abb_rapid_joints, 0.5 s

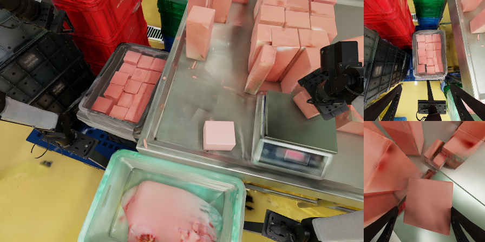R joints 23 97 91 -59 22 61, 392 -344 171, 50 -20 -84, -63 -75 -20, 95. L joints 14 76 98 -84 6 11, 270 490 278, 48 2 -88, 2 -100 -1, 95. Camera -81 -73 705, 40 16 -90, 37 -93 0
T_ROB_R: MoveAbsJ [23.2,96.9,90.5,-59.0,22.3,61.0], vmax, fine, tool0;
T_ROB_R: g_MoveTo 94.6;
T_ROB_L: MoveAbsJ [13.8,75.6,97.9,-83.9,5.5,11.0], vmax, fine, tool0;
T_ROB_L: g_MoveTo 94.6;

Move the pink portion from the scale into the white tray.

T_ROB_R: MoveAbsJ [23.0,102.4,94.8,-62.6,23.9,62.2], vmax, fine, tool0;
